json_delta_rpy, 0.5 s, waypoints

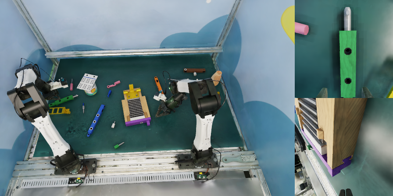R 253 -121 45, -35 71 -62, 23 -57 -79, 0. L 402 468 65, 12 -24 -97, -92 -38 -2, 39. Camera -196 -40 946, 54 -3 -84, -5 -100 0

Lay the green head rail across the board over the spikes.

{"right": {"position": {"x": -0.1, "y": 0.0, "z": 0.0}, "rotation": {"roll": 0.0, "pitch": 0.1, "yaw": 0.0}}, "left": {"position": {"x": -2.6, "y": -6.5, "z": -44.2}, "rotation": {"roll": -0.5, "pitch": 0.7, "yaw": 0.2}, "grip": 0.44}}
